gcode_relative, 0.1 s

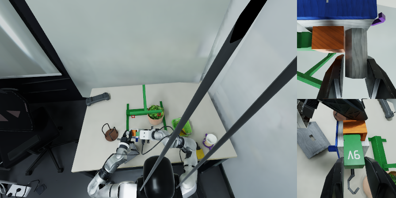R 300 62 220, 40 66 -64, 89 -10 45, 26. L 324 153 220, 96 -24 -15, 20 95 -24, 24. Camera -59 41 1023, 62 -3 -78, -6 -100 -1

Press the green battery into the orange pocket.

T1 G91 G1 X0.6 Y1.4 Z-0.5 A0.0 B0.0 C0.0 S0.0
T2 G91 G1 X0.0 Y0.0 Z0.0 A0.0 B0.0 C0.0 S0.0
